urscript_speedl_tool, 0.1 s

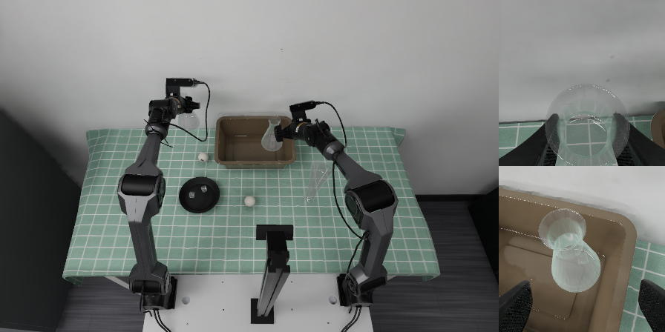R 139 842 671, -24 73 64, 95 5 30, 82. L -232 795 751, 5 67 74, 100 -2 -5, 38. Camera 1013, 0 85 52, 100 0 0

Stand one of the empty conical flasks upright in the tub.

speedl(in_tool([-0.178, 0.176, -0.029, -0.22, -0.71, 0.87]), a=5) # right
rq_move(25) # right
speedl(in_tool([0.021, 0.291, 0.000, -0.38, 0.02, 0.33]), a=5) # left
rq_move(255) # left
